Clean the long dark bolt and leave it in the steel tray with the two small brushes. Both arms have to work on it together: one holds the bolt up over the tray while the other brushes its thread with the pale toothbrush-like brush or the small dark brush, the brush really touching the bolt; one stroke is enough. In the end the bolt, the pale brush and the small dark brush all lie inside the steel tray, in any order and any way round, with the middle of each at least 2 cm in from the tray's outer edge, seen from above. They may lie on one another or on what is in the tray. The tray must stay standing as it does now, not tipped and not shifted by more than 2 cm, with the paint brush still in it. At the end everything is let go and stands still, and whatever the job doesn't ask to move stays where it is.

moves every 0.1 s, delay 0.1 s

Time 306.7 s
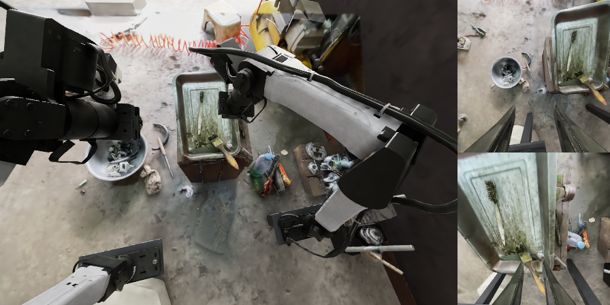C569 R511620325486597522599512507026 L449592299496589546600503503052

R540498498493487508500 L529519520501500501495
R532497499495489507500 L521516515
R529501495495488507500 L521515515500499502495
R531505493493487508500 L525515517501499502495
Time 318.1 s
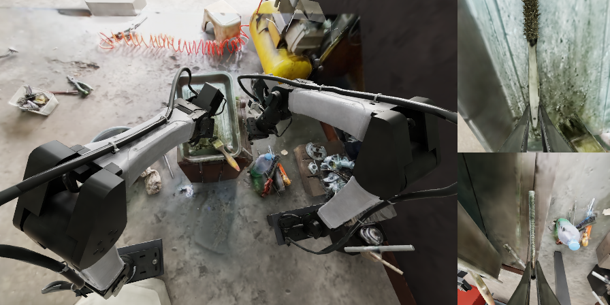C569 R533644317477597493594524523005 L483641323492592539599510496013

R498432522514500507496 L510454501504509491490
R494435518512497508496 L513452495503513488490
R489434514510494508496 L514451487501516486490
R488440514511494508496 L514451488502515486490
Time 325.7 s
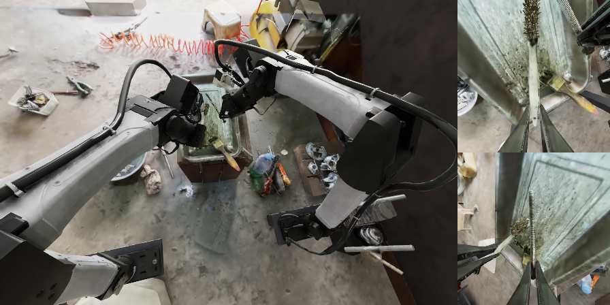C569 R503625327449586500570542558006 L485629308525593527595482473013

R505494510504530496496 L487500516510474501490
R505494511505530496496 L487500516511473501490
R505495510505527496496 L488500514511474501490
R504496510505524497496 L488501513510475501490
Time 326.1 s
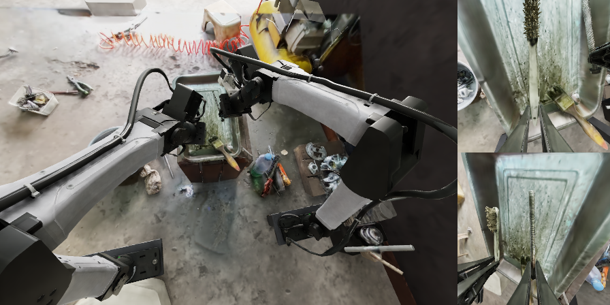C569 R503629331456588515585536538006 L483632314516589542599485494013

R502501508505517498496 L489505512507480501490
R501504506504511499496 L491509511504486501490
R501507504503506499496 L492514508502491502490
R501505502502503499496 L494515504500494502490
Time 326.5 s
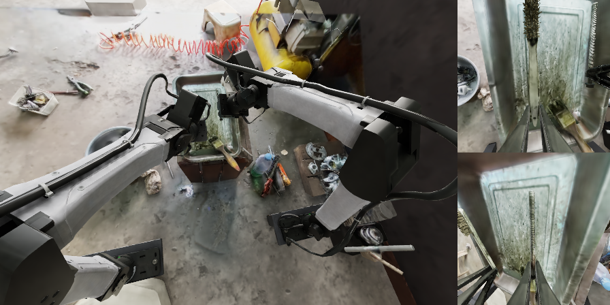C569 R503631333460588524590535525006 L482633318509585552598485509013

R500508500502502498496 L495514501499496502490
R499511499 L497512502499497501490
R499513498 L498513502
R500514498 L498514501
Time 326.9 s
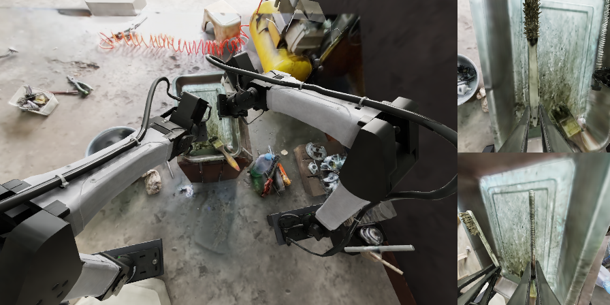C569 R502632334459588526590535525006 L482636319507585552598485511013

R500514498 L498513501
R500513498 L498513501
R499512498 L498512501
R499509498 L497510499
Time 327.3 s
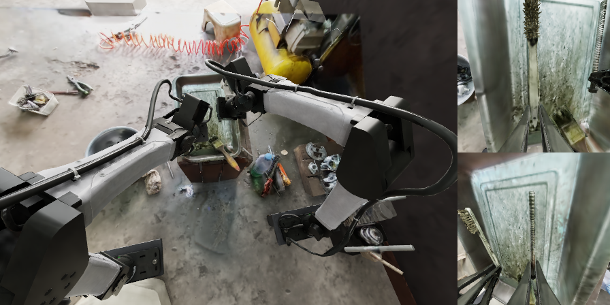C569 R502636334460588526591534525006 L483639320507585552598485511013

R500506498 L497507499
R501504498 L497505499
R501504498 L497505500
R501504498 L497505500
R501503498 L497505500
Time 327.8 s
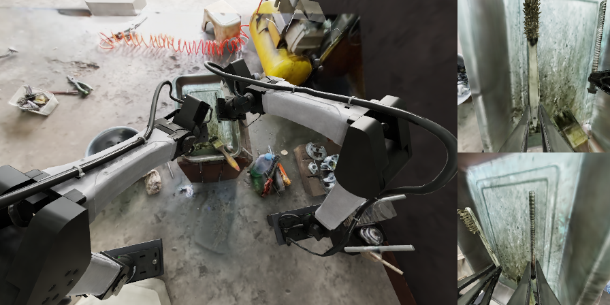C569 R502637334460588525591534524006 L482640320506586551598486512013

R500502498 L498503499
L499501499
L499500500
hold
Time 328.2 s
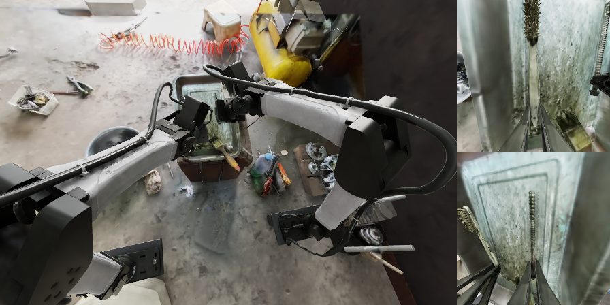C569 R502638333462589526591533524006 L482641320505586551598486513013

hold
hold
hold
R500499500500500501518 L500500500500500500514
R500498500500500501518 L500500500500500500514
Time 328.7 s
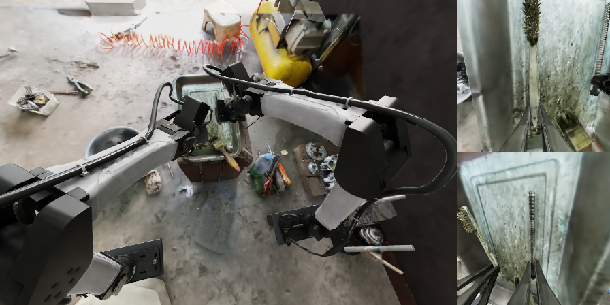C569 R502638334462589526592532524008 L482641320505586551598486513014

R500498500500500500512 L500500500500500500511
hold
R500498500
hold
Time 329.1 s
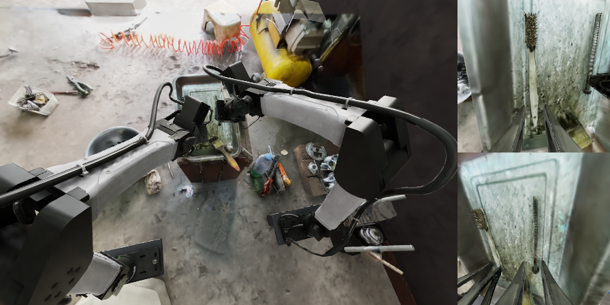C569 R502638334462588527592532524022 L482641320505586551598486513025

R502482498 L498482496
R504466495 L495464493
R506445493502500502500 L489441489
R505423496507500506500 L488415493507500497500
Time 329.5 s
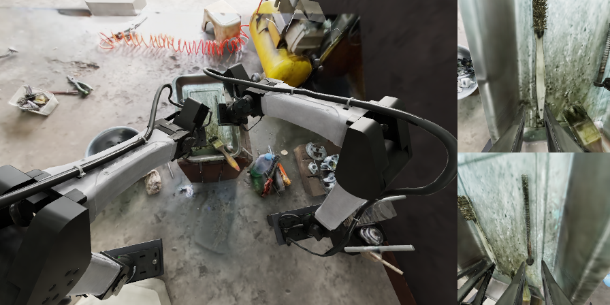C569 R506638329466592520593529522022 L479641315502590544599491514025

R501433502508500507500 L494424504510501495521
R502453502507496504500 L489438503509502496521
R506476498503492499500 L478457494503503500509
R510484493502489495500 L470460488501503501500
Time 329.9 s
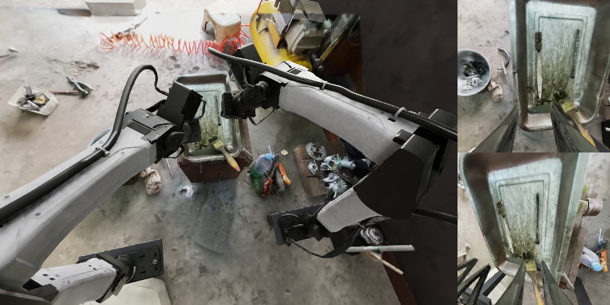C569 R508623327465591523592530524022 L476624311503588547599490514046

R505481498504490498500 L479461493504504499500
R506480499506489498500 L478462491504505499518
R510481496506488497500 L473468486501505501518
R513483493505487496500 L467469482500505501509
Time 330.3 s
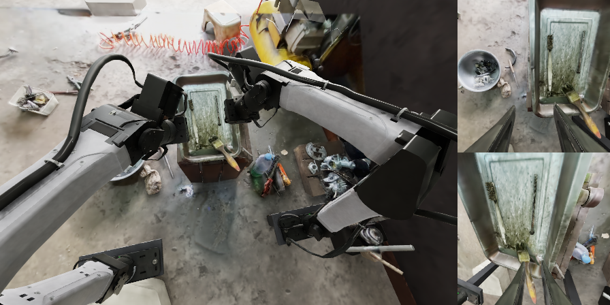C569 R511624323469594517592524532022 L468617307501589546599492513059

R511485495505489497500 L475472487501505500500
R514492493504489496505 L476473485501506500518
R518497489503488494505 L473475481500506501518
R523501485502487493500 L468472479500506502509
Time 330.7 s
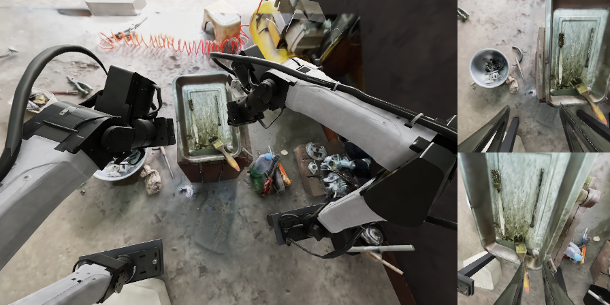C569 R513622319471595515588520542025 L458611302500590543599495511077

R519499490502489494500 L475474484502506501500
R519499490502489494500 L476475485502506501510
R520500489502488493500 L474475482500506501510
R522501486502488493500 L470472480500506501505
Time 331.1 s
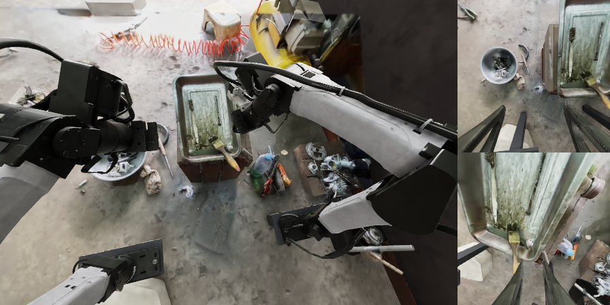C569 R518624315476596511584515552026 L448607295498592540600498509089

R518499490503489494500 L477471487503506500500
R519499490502489494500 L482468491505507500500
R519500489502489493500 L485470492505507500500
R519501489501489494500 L485472492505506500500
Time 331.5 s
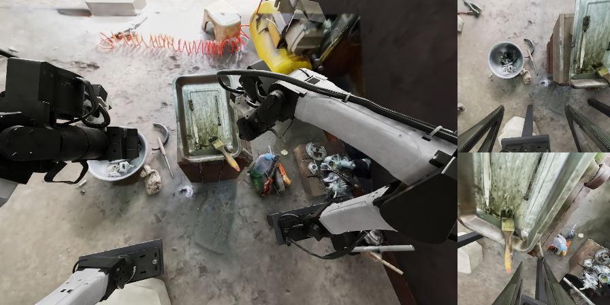C569 R523625310482598509579510560026 L439604289496593536600501507091

R516500491502490495500 L488473494505505500500
R513499493502492496500 L491475495505505499500
R513499494502493496500 L496477498505504499500
R512499494501493496500 L499479499506504499500
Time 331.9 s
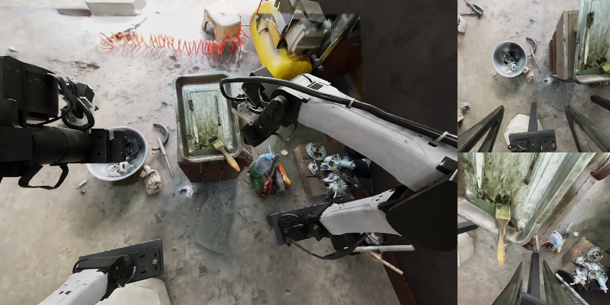C569 R527626307486599507574506567026 L435601287496594535600502505091

R511499494501494496500 L501480500506503498500
R510499494501494497500 L500481500506502498500
R510499494501494497500 L500482500505502498500
R510498494501495497500 L500482501505502499500
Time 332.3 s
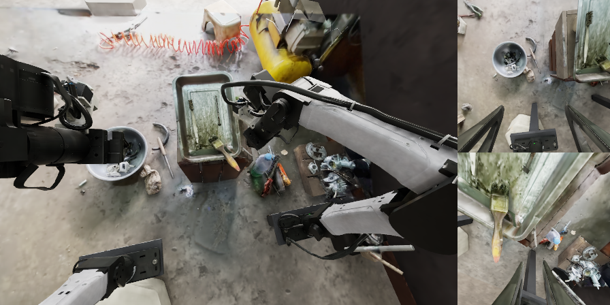C569 R530627305489599506571503570026 L435600287497593536600502503091

R508497496501496498500 L501485501505501499500
R506497498501497499500 L501491500503501499500
R504497499 L500496499
R504497499
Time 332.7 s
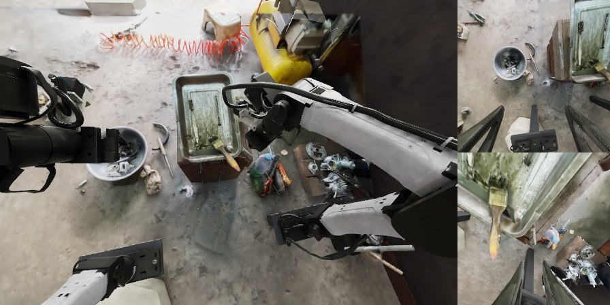C569 R531627305491599506569502572026 L435596287498592540600501502091

R504497499
R504497499
R503497499
R502498500
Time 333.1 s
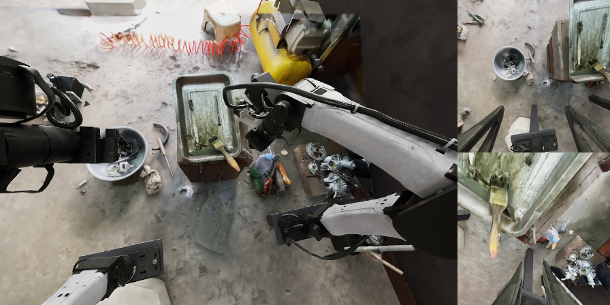C569 R531627304491599507568502573026 L435596287499592540600501502091

hold
hold
hold
R501511501504500504500
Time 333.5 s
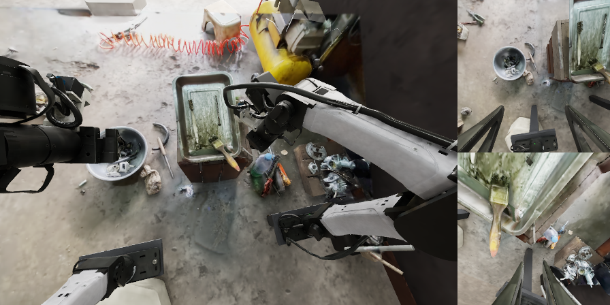C569 R532626304491599507568501574026 L435596287499592540600501502091

R501521501508499507500
R502530501510499510500
R502533500510498512500
R503523498505498508500
